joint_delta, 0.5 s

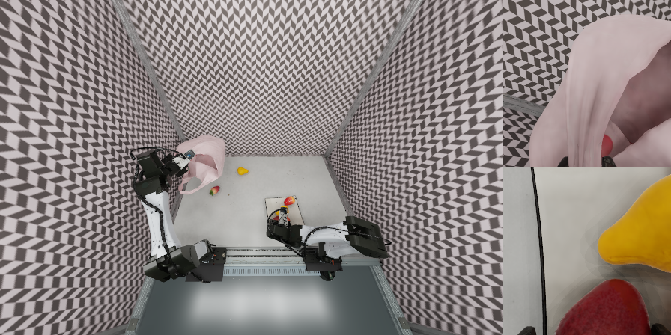R joints 76 81 31 -18 40 74, 168 -80 52, 68 12 -72, -4 -98 -21, 66. L joints 26 71 86 -40 34 67, 352 378 413, 92 -17 -34, -37 -56 -74, 18. Camera -107 66 900, 63 0 -78, 0 -100 0

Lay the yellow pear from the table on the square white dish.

R406398578513406232526 L500500500500500500482
